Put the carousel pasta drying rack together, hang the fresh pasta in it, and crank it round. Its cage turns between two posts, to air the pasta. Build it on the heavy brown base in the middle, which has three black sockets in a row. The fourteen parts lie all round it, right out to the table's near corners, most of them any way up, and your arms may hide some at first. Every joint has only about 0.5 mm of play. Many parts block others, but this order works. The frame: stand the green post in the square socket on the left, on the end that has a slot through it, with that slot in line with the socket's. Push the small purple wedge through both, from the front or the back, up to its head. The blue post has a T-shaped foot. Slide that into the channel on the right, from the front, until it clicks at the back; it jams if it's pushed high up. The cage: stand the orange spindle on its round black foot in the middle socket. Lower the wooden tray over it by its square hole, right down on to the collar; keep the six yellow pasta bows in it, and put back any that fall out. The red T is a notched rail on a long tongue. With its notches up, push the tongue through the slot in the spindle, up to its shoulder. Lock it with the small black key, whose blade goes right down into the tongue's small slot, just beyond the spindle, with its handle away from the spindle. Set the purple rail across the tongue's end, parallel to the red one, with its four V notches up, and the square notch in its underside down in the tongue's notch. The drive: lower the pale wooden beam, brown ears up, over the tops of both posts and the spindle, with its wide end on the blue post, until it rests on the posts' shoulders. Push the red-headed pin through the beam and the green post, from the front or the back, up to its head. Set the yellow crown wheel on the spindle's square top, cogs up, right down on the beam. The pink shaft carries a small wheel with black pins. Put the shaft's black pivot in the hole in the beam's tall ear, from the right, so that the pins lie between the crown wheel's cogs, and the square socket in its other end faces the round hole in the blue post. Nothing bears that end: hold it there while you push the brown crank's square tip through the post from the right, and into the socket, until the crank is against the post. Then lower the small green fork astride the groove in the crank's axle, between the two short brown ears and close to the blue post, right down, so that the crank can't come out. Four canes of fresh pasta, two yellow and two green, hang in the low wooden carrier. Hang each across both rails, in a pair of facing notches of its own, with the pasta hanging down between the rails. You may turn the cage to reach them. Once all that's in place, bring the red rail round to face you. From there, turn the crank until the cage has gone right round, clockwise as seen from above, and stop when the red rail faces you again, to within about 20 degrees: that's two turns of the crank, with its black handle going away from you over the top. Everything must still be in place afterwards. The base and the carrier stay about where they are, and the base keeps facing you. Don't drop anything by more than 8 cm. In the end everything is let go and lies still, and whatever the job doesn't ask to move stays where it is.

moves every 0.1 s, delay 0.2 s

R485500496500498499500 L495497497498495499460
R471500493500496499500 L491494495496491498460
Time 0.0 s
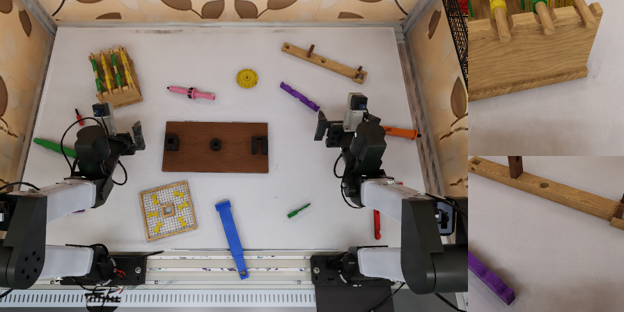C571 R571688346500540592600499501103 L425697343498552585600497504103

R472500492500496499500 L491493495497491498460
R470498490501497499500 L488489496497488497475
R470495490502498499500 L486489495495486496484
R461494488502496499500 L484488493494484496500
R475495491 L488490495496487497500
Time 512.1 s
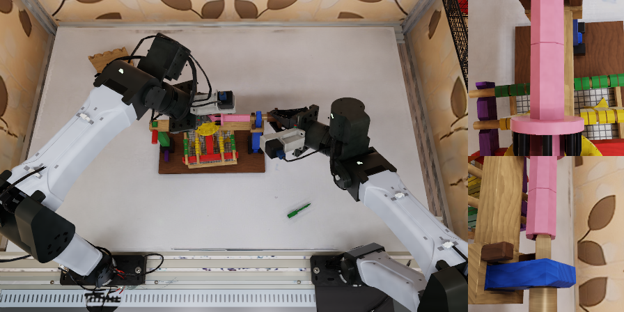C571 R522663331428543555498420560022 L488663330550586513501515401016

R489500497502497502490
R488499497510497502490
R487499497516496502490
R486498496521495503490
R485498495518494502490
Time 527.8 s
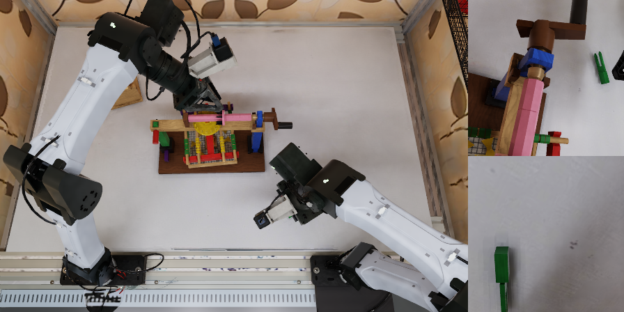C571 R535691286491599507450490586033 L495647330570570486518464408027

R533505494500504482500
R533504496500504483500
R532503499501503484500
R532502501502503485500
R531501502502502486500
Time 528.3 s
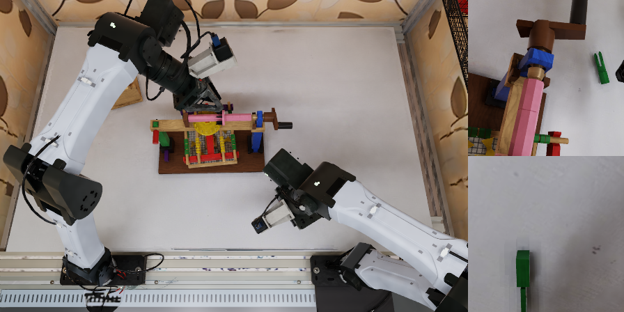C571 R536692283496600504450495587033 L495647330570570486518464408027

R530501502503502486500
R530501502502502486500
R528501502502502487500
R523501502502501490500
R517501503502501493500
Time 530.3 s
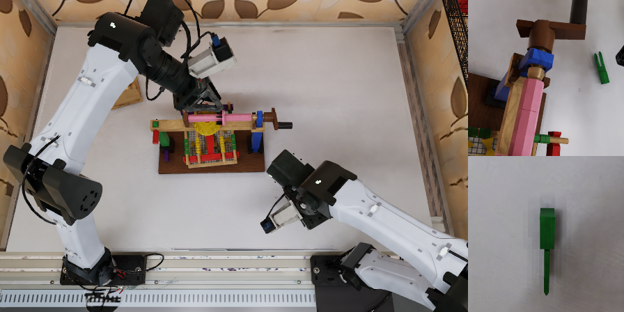C571 R544692283509599506451499587031 L495647330570570486518464408027

R483530493501502501500
R486524498501503502500
R490521502502503503500
R492519505502503503500
R495518503
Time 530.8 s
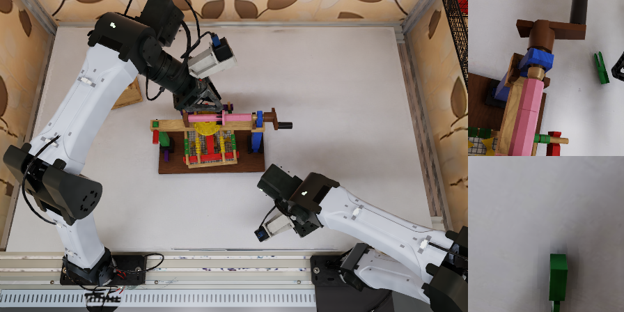C571 R540700281509599506450499587028 L495647330570570486518464408027

R496517503
R496515503
R497513503
R498513502
R498512502
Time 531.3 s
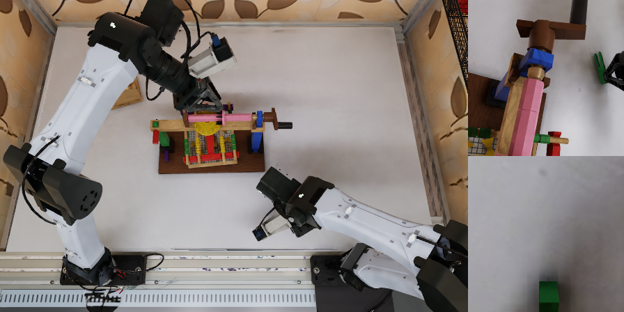C571 R540706281508599507450498587028 L495647330570570486518464408027

R499512501
R499512501
R499511502
R499509501
R499507501
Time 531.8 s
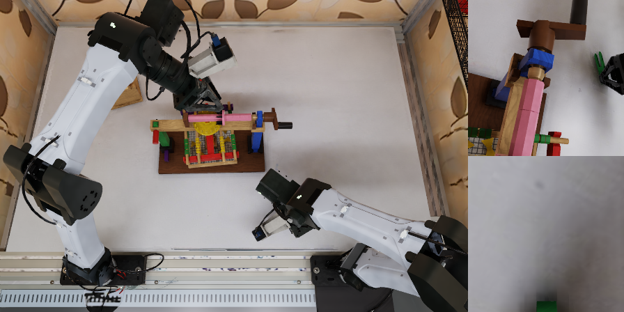C571 R540709281507599507450497587028 L495647330570570486518464408027

R500505500
R500505500
R501505500
R501504500
R501504499
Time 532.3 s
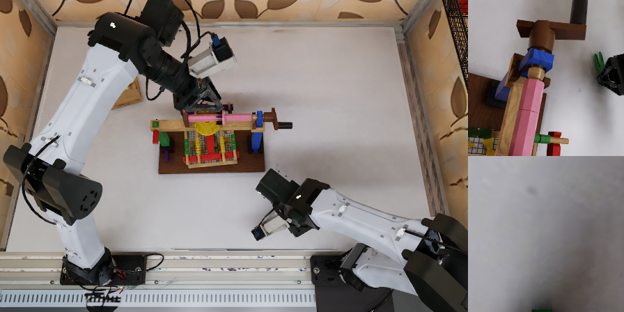C571 R539710282507599508451497587028 L495647330570570486518464408027

R500502499
hold
hold
hold
R500500500500500499472
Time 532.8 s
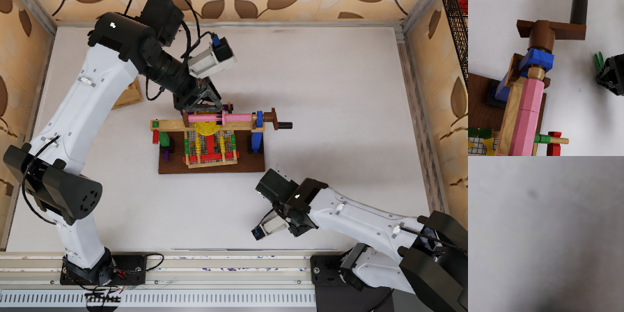C571 R540711282507599507451498587028 L495647330570570486518464408027

R500500500500500499472
R500500500500501500489
R500499501500501500491
R500500500500500500491
R500500500500500500491
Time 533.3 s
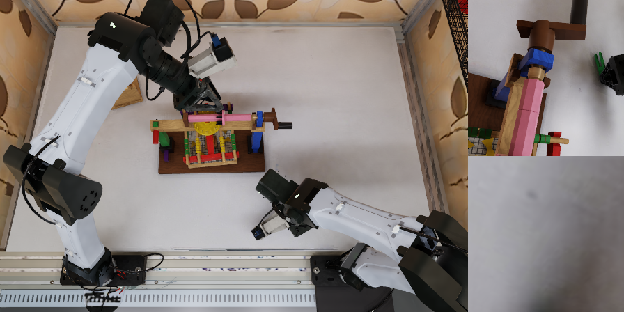C571 R540711281507599507452498587009 L495647330570570486518464408027

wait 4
R500491500
R500482500
R499465503502503503491
R495451508504506507491
R493440512507510513491
R494437514508513515491
R495439513508515516491
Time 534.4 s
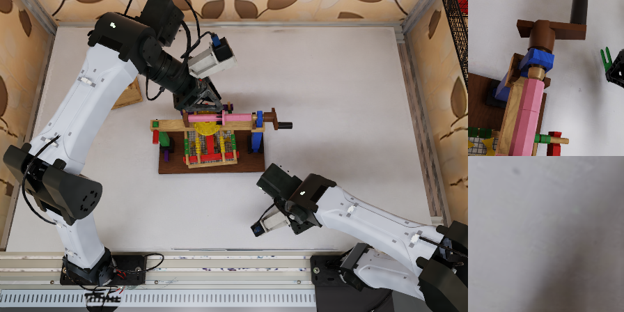C571 R538699284502599511456491589009 L495647330570570486518464408027

R494440513508516517491
R492443513508516518491
R491444514509516519491
R491446516510516519491
R490446518511517520491
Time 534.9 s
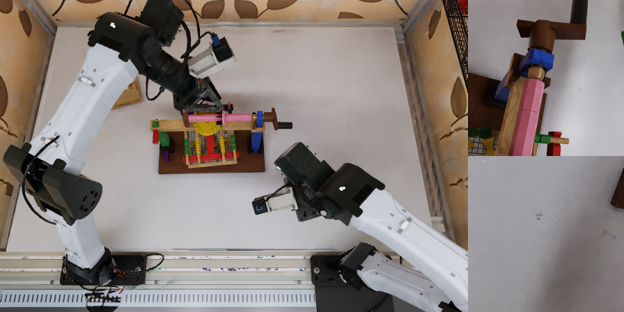C571 R535677290485596523478474594009 L495647330570570486518464408027

R489448519512517521491
R489448520512518521491
R487449521513518522491
R485448524515518523491
R485449525516518524491
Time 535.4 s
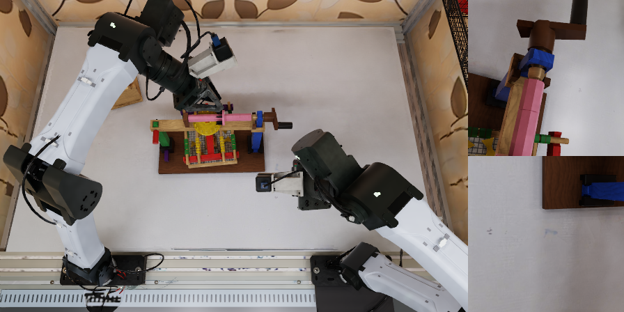C571 R532661296472589537504462593009 L495647330570570486518464408027

R486448527517519525491
R486448528518519525491
R485447529519519526491
R485448528519519526491
R486449528519519527491
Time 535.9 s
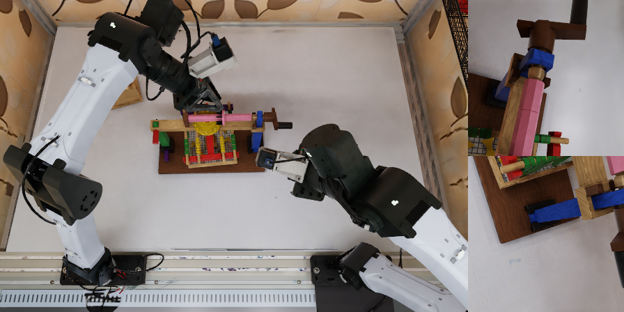C571 R528651303464576554532456584009 L495647330570570486518464408027

R487452528519520527491
R488456528519520526491
R489460527519521526491
R491460527519521527491
R492462527519521528491
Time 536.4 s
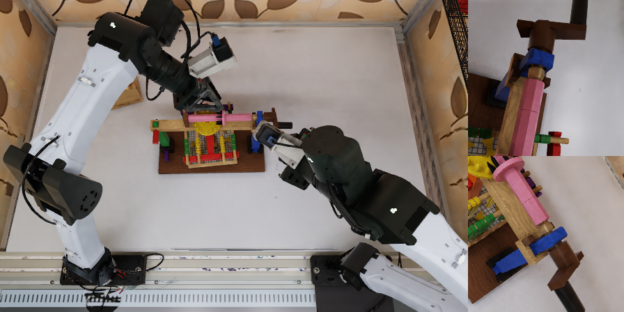C571 R523642311462558571558455568009 L495647330570570486518464408027

R492462528520521528491
R492464527520521528491
R492466527520522529491
R493468525519522529491
R495469524519521529491
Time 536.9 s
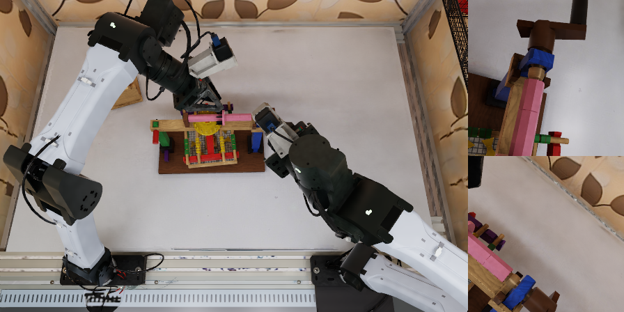C571 R519640318468539586579461547009 L495647330570570486518464408027

R496470522519520529491
R498472520519520528491
R499473518518519527491
R500474515518518527491
R502475513517516525491
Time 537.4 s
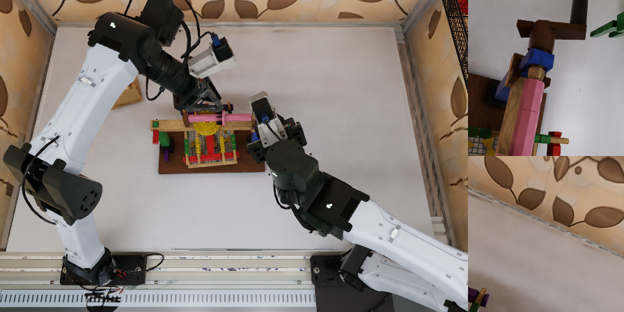C571 R515641326481521596593474525009 L495647330570570486518464408027

R502477511516515524491
R503478508514512522491
R503480506513511520491
R505486502511509517491
R504492501509507515491
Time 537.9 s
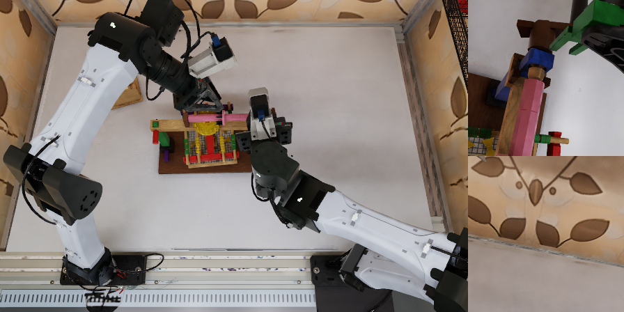C571 R513641332492508599599488508009 L495647330570570486518464408027

R505492499507505512491
R504492498507504511491
R504492498506503510491
R503495498506502508491
R503496497505502507491
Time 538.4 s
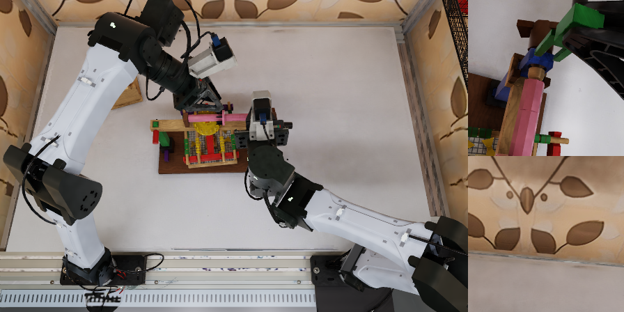C571 R514644333497504600600494504009 L495647330570570486518464408027

R503494498505502507491
R503493498505502507491
R503496498504502506491
R503495498504502506491
R503493498504502506491
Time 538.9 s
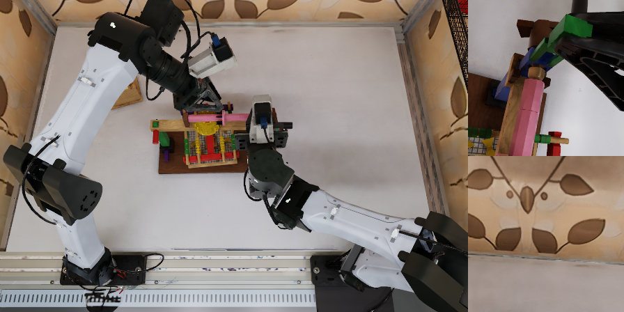C571 R514646333497503600600495504009 L495647330570570486518464408027

R503491498504502506491
R503489497504502506491
R503489497504502505491
R503489498504502505491
R503490498503502505491
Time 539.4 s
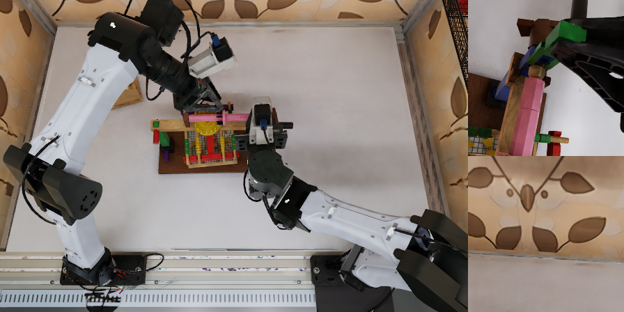C571 R514647332497502600600496503009 L495647330570570486518464408027

R503492499503501504491
R501495499
R500496499
R500497499
hold
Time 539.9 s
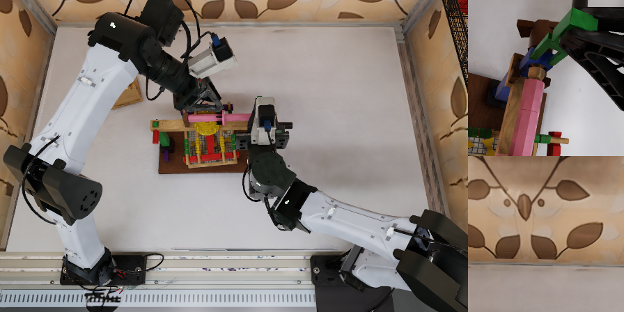C571 R515645332498499600600500502009 L495647330570570486518464408027

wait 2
R500500500
R500501500
R500502500
hold
R500501500
R499501500
hold
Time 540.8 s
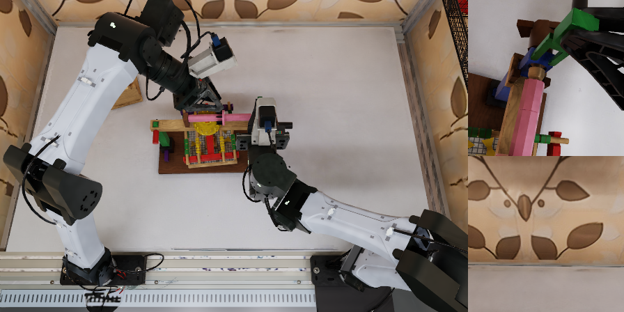C571 R515645332498499600600500502009 L495647330570570486518464408027

hold
R499503500
R499504500
R499504500499500499491
R498505500
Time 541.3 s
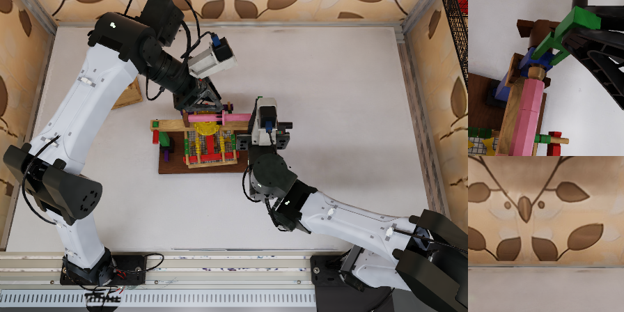C571 R515645332498499600600501502009 L495647330570570486518464408027

R498505500
R498506500
R499507501
R499508501
R499509501
R498509501
R499510501
R499511501
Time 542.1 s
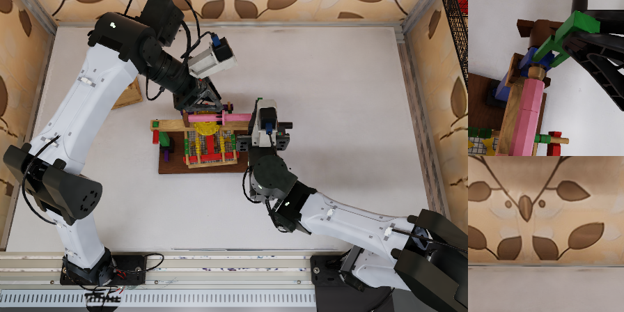C571 R515646332498498600600502502009 L495647330570570486518464408027

R499511501
R499511502
R499510502
R499510502
R499509502
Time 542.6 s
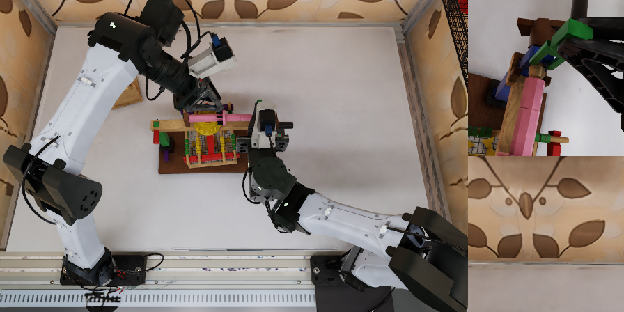C571 R515648331498499600600501502009 L495647330570570486518464408027

R499509501
R499509501
R499509501
R499509502498501498491
R499509501498501497491
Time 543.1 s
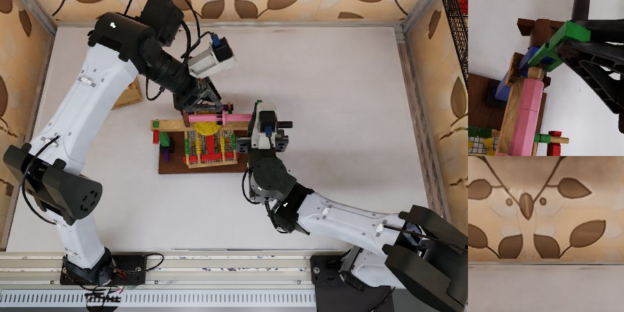C571 R514648332498498600600502502009 L495647330570570486518464408027

R500508501498501498491
R501504500
R501502500
hold
hold
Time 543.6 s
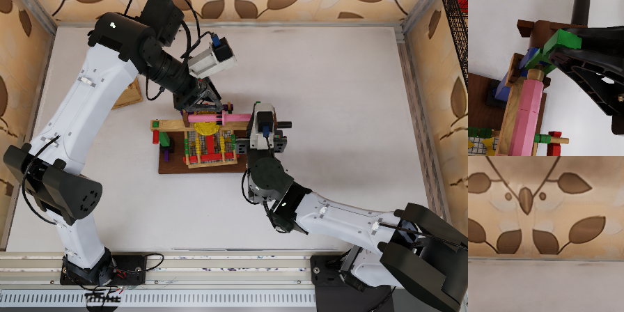C571 R514650332498499600600500502009 L495647330570570486518464408027

hold
hold
hold
hold
R500501500
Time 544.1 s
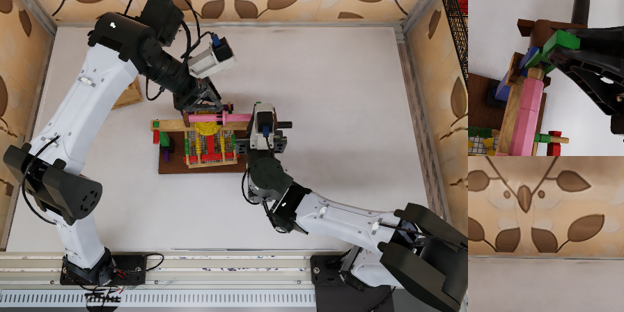C571 R514651332499500600600500501009 L495647330570570486518464408027

R500502500
R499503500
R499504500500500499491
R499505500
R500505500
R500505500
R500505500
R500504500
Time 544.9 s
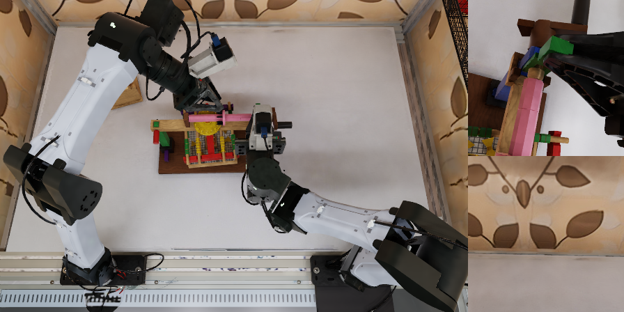C571 R514653332499501600600499501009 L495647330570570486518464408027

R500504500
R500504500
R500504500
R500504500501499500491
R500505500500499499491
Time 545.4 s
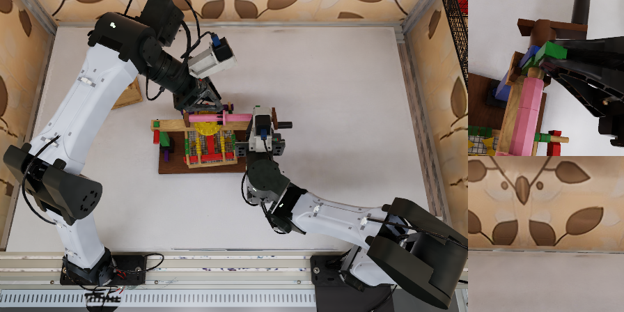C571 R514655332499500600600499501009 L495647330570570486518464408027

R500504500
R500504500
R500505500
R500505500
R499504500
R499504500
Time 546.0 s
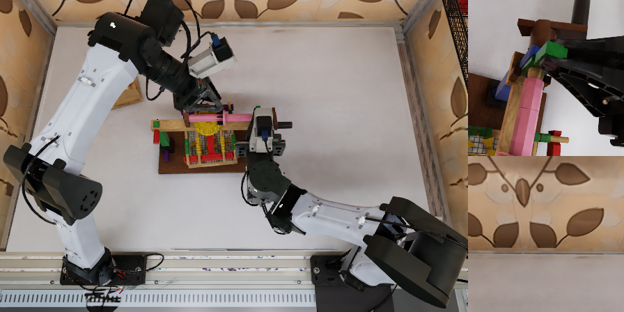C571 R514655332499500600600501501009 L495647330570570486518464408027

R499504500
R500504500
R500504500
R500504500
R501504500
R501504500
R501504500
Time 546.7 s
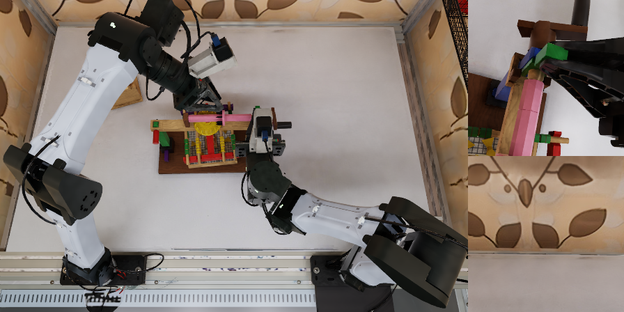C571 R514655332498499600600500502009 L495647330570570486518464408027

R501504500499501498514
R501504500499501498512
R501503500499501498510
hold
hold
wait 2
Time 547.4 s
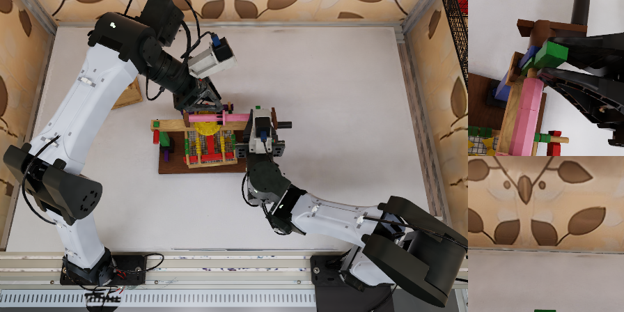C571 R514656332498500600600498502021 L495648330570570486518464408027

hold
R500498491500500501500
R499497481501499502500
R500497467
R502495459501499503500
R505486462503498503500
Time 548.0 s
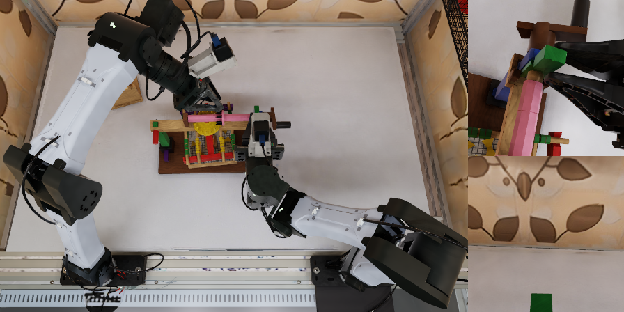C571 R514658327498502600600495502021 L495648330570570486518464408027

R507472468506498506500
R512463481508494503500
R514459491509490498500
R514457498510485494500
R511457501511481491500
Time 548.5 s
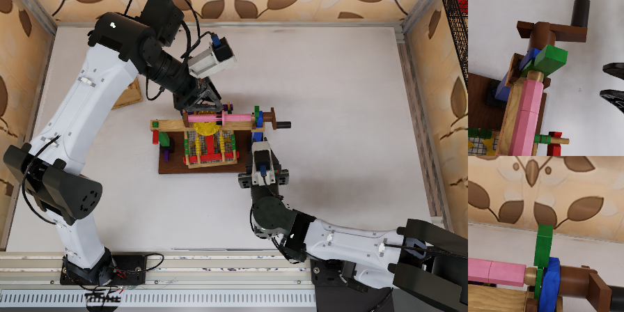C571 R517657315493502600599486508021 L495648330570570486518464408027

R507461501511478488500
R503465499511475486500
R500470497511474485500
R499473495511473484500
R497478494511472483500
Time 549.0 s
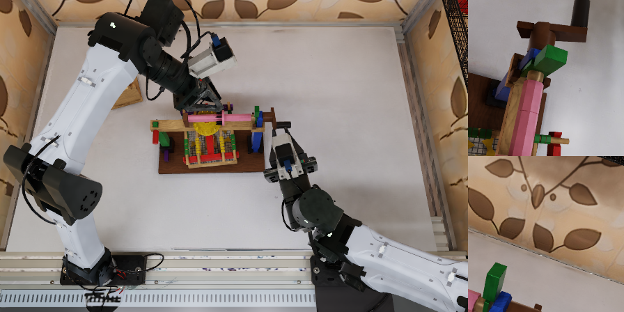C571 R526647318475498597592469523021 L495648330570570486518464408027

R497479493511472483500
R496481491512471483500
R495480489513470484500
R495478488514469485500
R494475487516468485500
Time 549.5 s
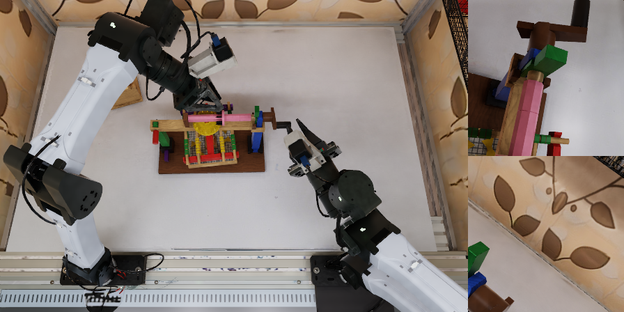C571 R533649320454505589574447541021 L495648330570570486518464408027

R493473486518468485500
R493472486519467485500
R494477486519468484500
R496481486520468484500
R497485486520469484500
